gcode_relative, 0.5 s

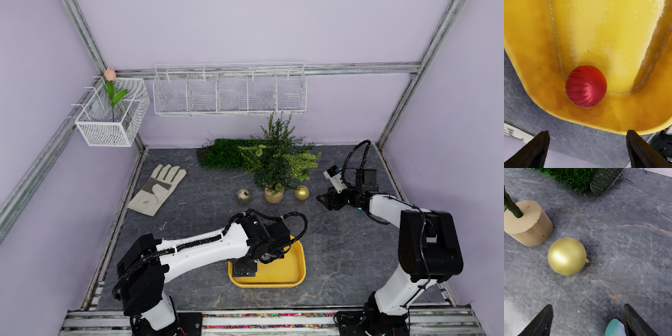R 418 -227 71, 55 53 -65, 61 -78 -12, 66. L 169 89 105, 23 22 -95, -97 -2 -24, 72. Camera -121 46 879, 64 0 -77, -1 -100 -1

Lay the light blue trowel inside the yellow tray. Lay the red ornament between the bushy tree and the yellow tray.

T1 G91 G1 X4.3 Y-34.8 Z7.0 A-11.1 B3.9 C16.0 S61.8
T2 G91 G1 X0.2 Y-0.4 Z-0.2 A0.0 B0.0 C0.0 S73.3
